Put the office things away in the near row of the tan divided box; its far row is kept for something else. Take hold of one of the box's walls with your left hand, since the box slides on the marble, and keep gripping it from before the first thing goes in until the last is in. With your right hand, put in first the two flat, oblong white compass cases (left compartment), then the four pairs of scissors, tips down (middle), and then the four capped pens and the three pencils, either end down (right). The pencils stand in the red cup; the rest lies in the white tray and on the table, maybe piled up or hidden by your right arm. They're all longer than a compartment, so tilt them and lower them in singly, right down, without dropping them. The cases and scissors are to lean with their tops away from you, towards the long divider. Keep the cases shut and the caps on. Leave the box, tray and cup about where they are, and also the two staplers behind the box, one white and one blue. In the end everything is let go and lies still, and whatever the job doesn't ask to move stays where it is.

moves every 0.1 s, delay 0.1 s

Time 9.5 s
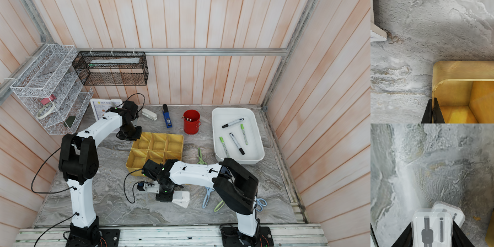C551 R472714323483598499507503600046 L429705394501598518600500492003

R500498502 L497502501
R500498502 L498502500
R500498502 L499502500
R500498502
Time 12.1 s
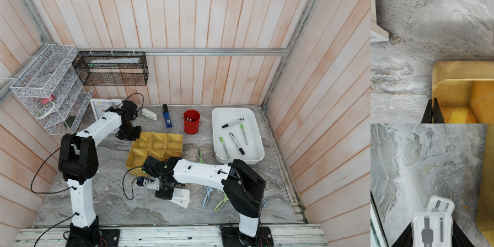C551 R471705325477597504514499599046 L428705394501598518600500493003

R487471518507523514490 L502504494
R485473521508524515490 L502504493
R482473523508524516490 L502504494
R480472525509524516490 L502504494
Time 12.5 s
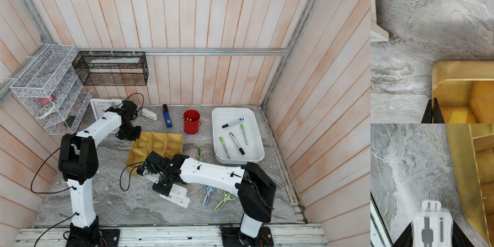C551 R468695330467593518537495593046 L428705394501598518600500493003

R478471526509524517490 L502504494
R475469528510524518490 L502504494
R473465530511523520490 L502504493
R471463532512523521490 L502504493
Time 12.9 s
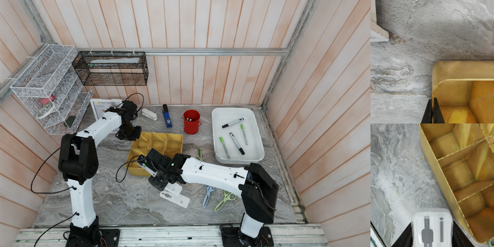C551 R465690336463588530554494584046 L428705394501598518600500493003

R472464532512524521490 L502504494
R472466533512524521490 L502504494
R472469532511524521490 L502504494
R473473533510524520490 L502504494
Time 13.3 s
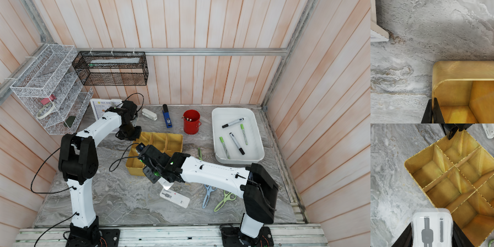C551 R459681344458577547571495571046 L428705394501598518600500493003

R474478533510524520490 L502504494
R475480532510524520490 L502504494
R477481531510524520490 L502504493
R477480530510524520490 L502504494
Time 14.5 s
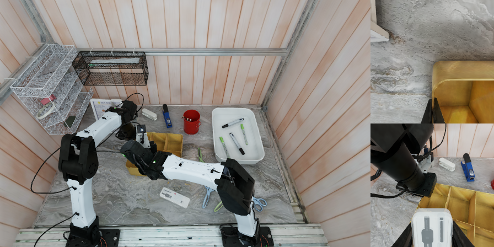C551 R447670365471547583596517524046 L428705394501598518600500493003

R488495511508512512490 L502504494
R490497509508511511490 L502504493
R490496509508511511490 L502504493
R488495509508511511490 L502504494
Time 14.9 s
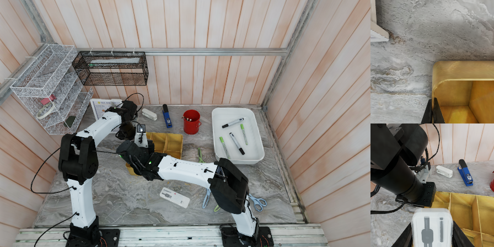C551 R445669369476540588596522516046 L428705394501598518600500493003

R488497508508510510490 L502504494
R489498507507510509490 L502504494
R491499505506508508490 L502504494
R492499503504506507490 L502504493
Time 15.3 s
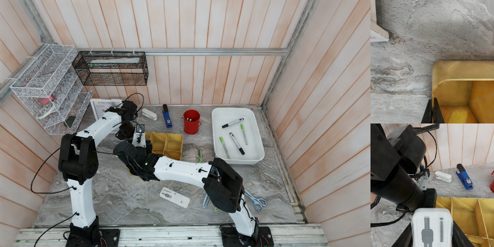C551 R444668371480535592596525511046 L428705394501598518600500493003

R494499501503504506490 L502504494
R494500501503503505490 L502504494
R493501501503503505490 L502504494
R493501500503503505490 L502504494
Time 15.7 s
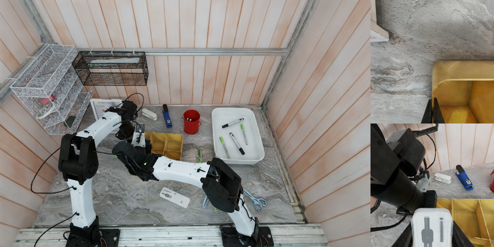C551 R443668371481533592596527510046 L428705394501598518600500493003

R494501500503503505490 L502504494
R494502500503503504490 L502504494
R493502500503503504490 L502504494
R493502500502503504490 L502504494
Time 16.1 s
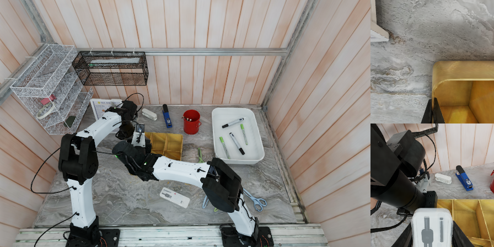C551 R444668371482533593596527509046 L428705394501598518600500493003

R493502500502503504490 L502504493
R493502500502503504490 L502504494
R494504500502502503490 L502504494
R494506499502502503490 L502504494
R494506499502502503490 L502504493
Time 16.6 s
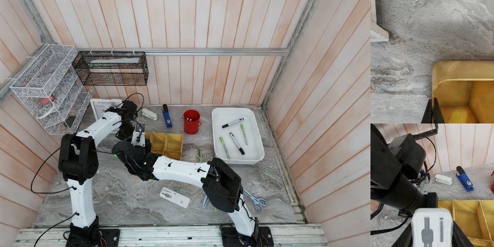C551 R443667372482532593595528509046 L428705394501598518600500493003

R494506499502502503490 L502504493
R494506499502502503490 L502504493
R494506499502502503490 L502504494
R494506499502502503490 L502504494
R494506499502502503490 L502504494
R495506500502502502490 L502504493
R497506500 L502504494
R499504500 L502504494
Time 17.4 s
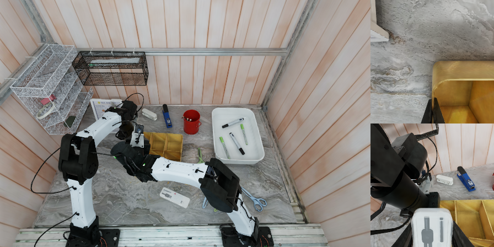C551 R442668371482531593595530509046 L428705394501598518600500493003

L502504494
L502504494
L502504494
R500502500 L502504494
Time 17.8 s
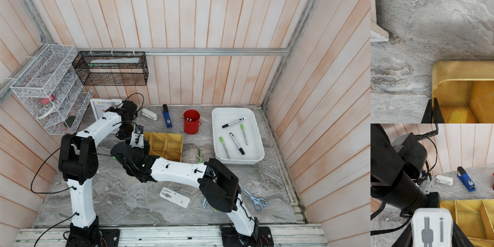C551 R442668372482530594595530508046 L428705394501598518600500493003

R500503500 L502504494
R500503500 L502504494
R499515501497500497490 L502504494
R497527501494500494490 L502504494
R495539502492500491490 L502504493
R494545503491499489490 L502504493
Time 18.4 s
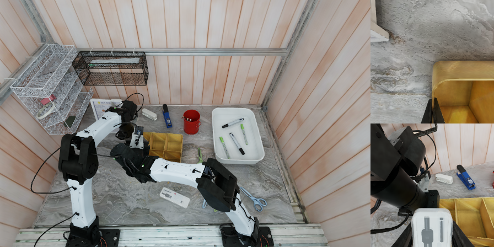C551 R441672372484532593596529507046 L428705394501598518600500493003

R494544503490499489490 L502504494
R494543504490499489490 L502504494
R494541505490499490490 L502504494
R495541506490499490490 L502504494
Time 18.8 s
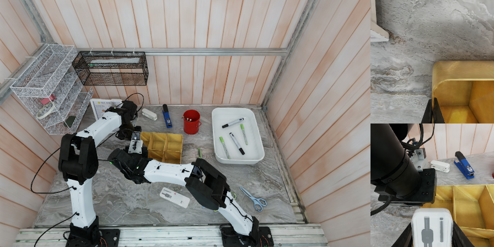C551 R439686372488540591598519505046 L428705394501598518600500493003

R497536506491499491490 L502504494
R497529506492499493490 L502504494
R500517504494499495490 L502504493
R502508504496500497490 L502504493
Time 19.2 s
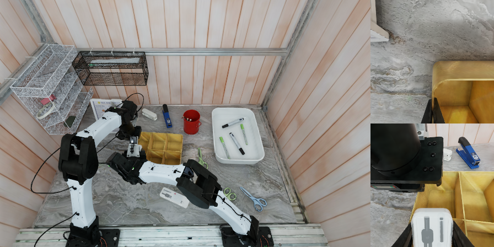C551 R436696372490547588599512505046 L428705394501598518600500493003

R503503503497500498514 L502504494
R503504504497500498513 L502504493
R503504504497500498510 L502504494
R504505504497500498500 L502504494
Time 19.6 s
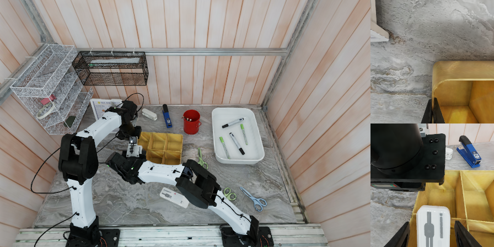C551 R436696372490547588599512505058 L428705394501598518600500493003

R505506503497500498500 L502504493
R505507503497500497500 L502504494
R506501495497499496500 L502504494
R508495488496498495500 L502504494
R507490482493492495500 L502504494
R505484475489486495500 L502504494
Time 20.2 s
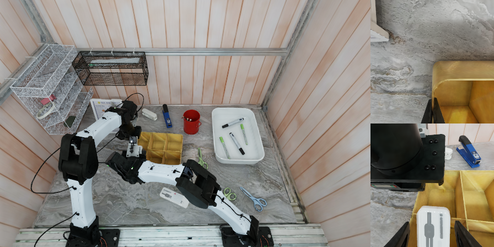C551 R436696372490548587599511505058 L428705394501598518600500493003

R506480472486481495500 L502504494
R508478473485478495500 L502504494
R515484471485476492506 L502504494
R520492469485475489506 L502504493
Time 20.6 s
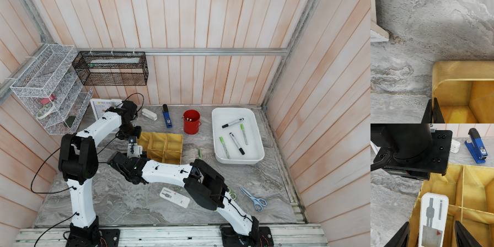C551 R437692365479557580598510518059 L428705394501598518600500493003

R525498467485475486508 L502504494
R527498466486475485505 L502504494
R531498465487475484506 L502504493
R534498464488474484500 L502504494
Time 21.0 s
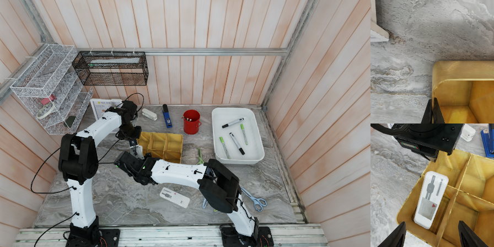C551 R442691355470568567592504538069 L428705394501598518600500493003

R535499464489474484505 L502504494
R536501465489475484500 L502504494
R535503465488475484500 L502504494
R536506465487475484500 L502504493
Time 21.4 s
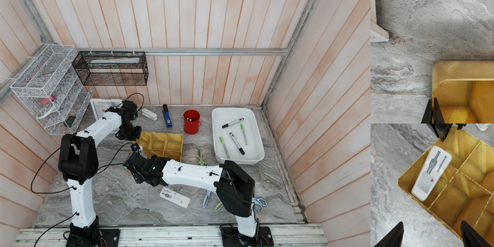C551 R451690346466577553582497557074 L428705394501598518600500493003

R537510465486476484500 L502504493
R538513464485476484500 L502504494
R538516464484477484500 L502504494
R538519464484478484500 L502504494
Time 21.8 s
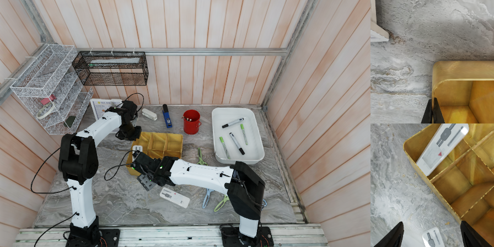C551 R460693337468588536566493575074 L428705394501598518600500493003

R538520467484480485500 L502504494
R536520470485483487500 L502504493
R532515475487486489500 L502504494
R528511480489488491500 L502504494
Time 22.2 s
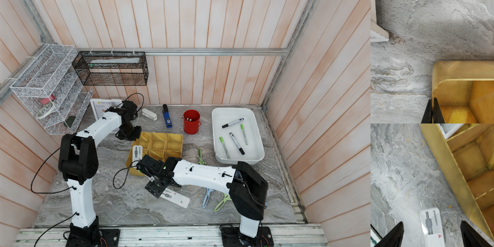C551 R467700331475594523555494583074 L428705394501598518600500493003

R525507483490490493500 L502504494
R523506485491491494500 L502504494
R522505485491493495500 L502504494
R520504486492494495500 L502504494
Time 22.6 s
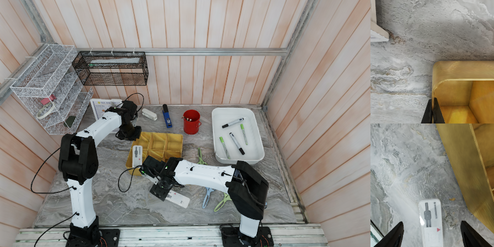C551 R471703329479596517548495588074 L428705394501598518600500493003

R519503486492494496500 L502504494
R519502487492494496500 L502504493
R520503487492495495500 L502504494
R518501488493496496500 L502504494
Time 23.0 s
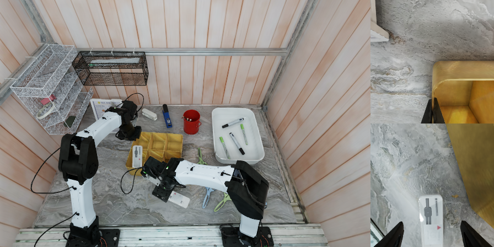C551 R473705328481597514545496589074 L428705394501598518600500493003

R516500488493496496500 L502504494
R515499489494497497500 L502504494
R514498489494497497500 L502504494
R514498490494498498500 L502504494
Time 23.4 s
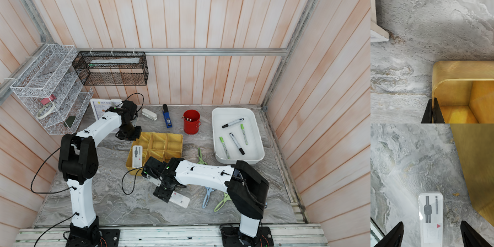C551 R474706327482598512543497590074 L428705394501598518600500493003

R514498490494498497500 L502504493
R514498490494498498500 L502504494
R513498490494498498500 L502504494
R513498490494498498500 L502504494
R513497491494498498500 L502504494
R513497491494498498500 L502504493
R513497491494498498500 L502504494
R513497490494498498500 L502504494
R513497490495498498500 L502504494
R511497491495499498500 L502504493
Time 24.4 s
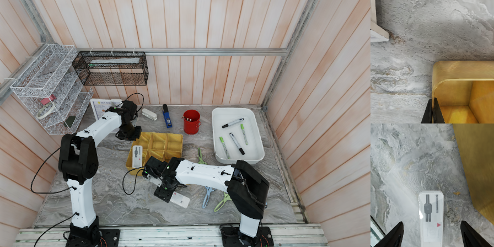C551 R475706327482598511543498590074 L428705394501598518600500493003

R510497492496499498500 L502504494
R509497493496499498500 L502504494
R508497493496499499500 L502504494
R508497493496499499500 L502504494
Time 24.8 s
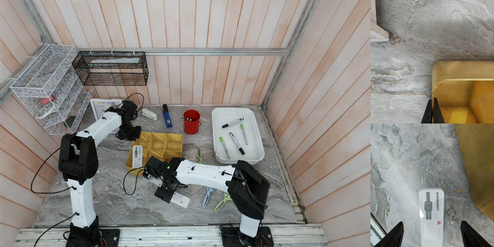C551 R475706326483598510542498591074 L428705394501598518600500493003

R508497493497499499500 L502504493
R508497494497499499500 L502504494
R508497494497499499500 L502504494
R508497494497499499500 L502504493
R508497494497499499500 L502504494
R508497494497499499500 L502504494
R508497494497499499500 L502504494
R504504496496499499500 L502504494
R500511498496498500500 L502504493
R497522499495498499500 L502504493
R495532500495498498500 L502504494
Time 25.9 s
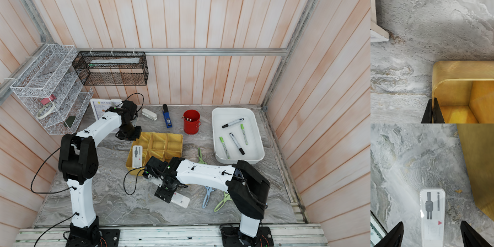C551 R475706326482598509542499591074 L428705394501598518600500493003

R496536499495499497500 L502504494
R499536498496499497500 L502504493
R501528497496499498500 L502504493
R501522497497499498500 L502504494
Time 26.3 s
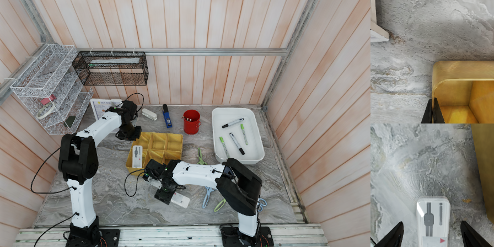C551 R474715327484599506541501591074 L428705394501598518600500493003

R503520497496499497500 L502504494
R505520496496499496500 L502504494
R506517496496499496460 L502504493
R506514496496499497460 L502504494
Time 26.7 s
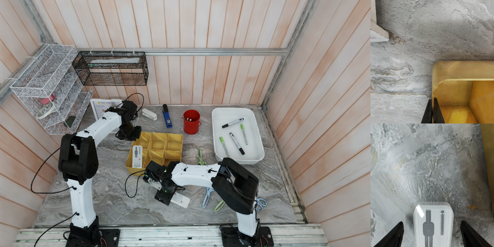C551 R474718327485599506541501591065 L428705394501598518600500493003

R505511496497500498476 L502504494
R504511496497500498487 L502504493
R505511496497500498487 L502504494
R504510496497500498487 L502504493
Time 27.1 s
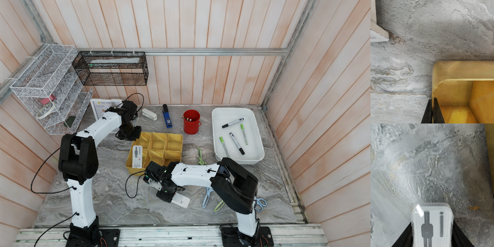C551 R474719327485599506541501591046 L428705394501598518600500493003

R504500497498500498490 L502504493
R504490499499501498490 L502504494
R498474504503505503490 L502504494
R492457509506510508490 L502504494
R488446513511514513490 L502504494
R486442515513517517490 L502504494
R486447515514518517490 L502504494
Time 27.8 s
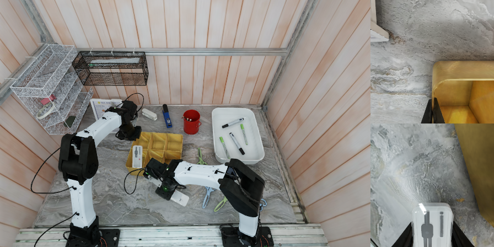C551 R473710329480597512548499588046 L428705394501598518600500493003

R484454516515519517490 L502504494
R483460518515519517490 L502504493
R482461521516520518490 L502504494
R481460523516520519490 L502504494
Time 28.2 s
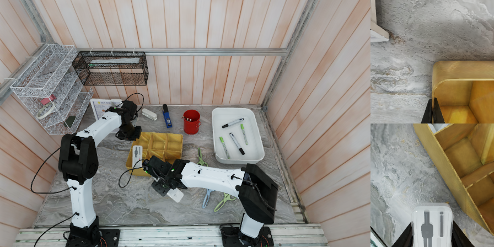C551 R468696333468589532563495577046 L428705394501598518600500493003

R480459525517520520490 L502504493
R480459526517520520490 L502504493
R479458527518520520490 L502504493
R479456528518521521490 L502504494
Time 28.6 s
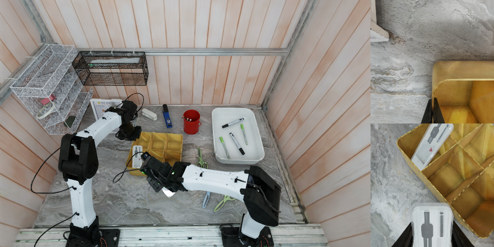C551 R464690338463580548574494567046 L428705394501598518600500493003

R477454529519521522490 L502504494
R476453531519521523490 L502504494
R474453533519521523490 L502504494
R474457533519521522490 L502504494
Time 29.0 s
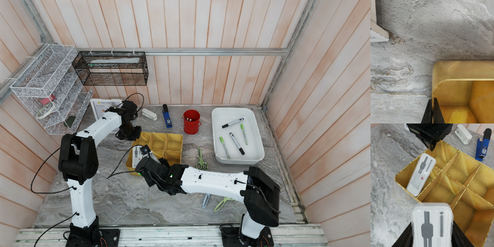C551 R459681345462565566585496553046 L428705394501598518600500493003

R475460533519521522490 L502504493
R476464531518521521490 L502504494
R477465530518521522490 L502504494
R478467529518520522490 L502504494
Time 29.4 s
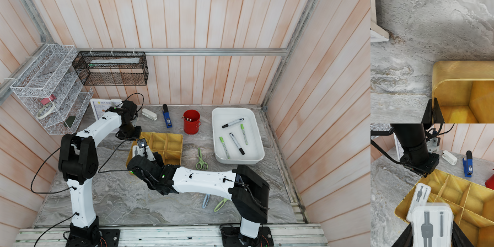C551 R453675353466548581593501538046 L428705394501598518600500493003

R481470526517519521490 L502504494
R486474519513515518490 L502504493
R488475516513514518490 L502504493
R489476514512513517490 L502504494
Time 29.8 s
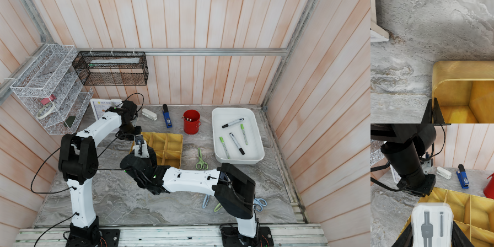C551 R448671360474533591596509525046 L428705394501598518600500492003

R489479514512512517490 L502504494
R490483510510510514490 L502504493
R492485508509509512490 L502504494
R492484508509509512490 L502504494
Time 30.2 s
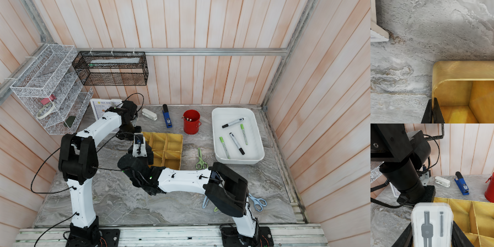C551 R446669364479523595597517517046 L428705394501598518600500492003

R491485508510509512490 L502504494
R491487507509508511490 L502504494
R492490506508507510490 L502504493
R493489504506505508490 L502504494
